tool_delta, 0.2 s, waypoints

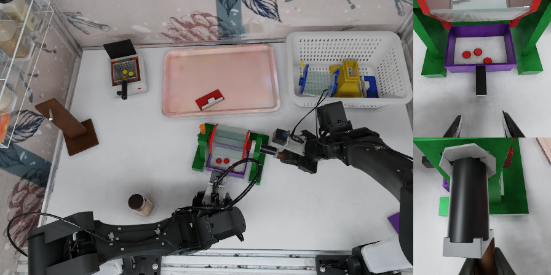R 154 834 299, -60 79 14, 25 2 97, 21. L -37 847 195, 19 71 68, 96 -1 -27, 44. Camera 905, -8 91 40, 100 8 0

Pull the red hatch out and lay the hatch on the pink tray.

R500498499499500499479 L510497507503506499501
